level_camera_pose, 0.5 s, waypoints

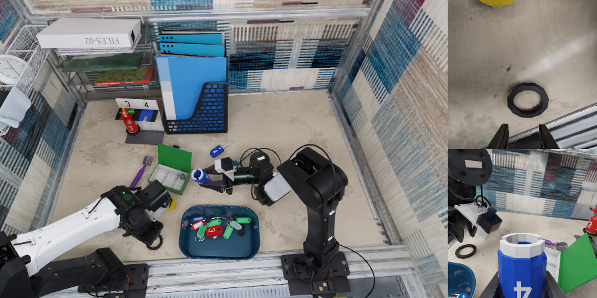R -67 752 398, -100 0 -6, -6 -12 99, 40. L -232 830 242, 0 100 0, 88 0 -47, 31. Camera 889, 0 83 56, 100 0 0
R483688349400500494494488599040 L442707310500600500588500453031

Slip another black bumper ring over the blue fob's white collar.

R483688349400500494494488599000 L443713310501600500586499449068
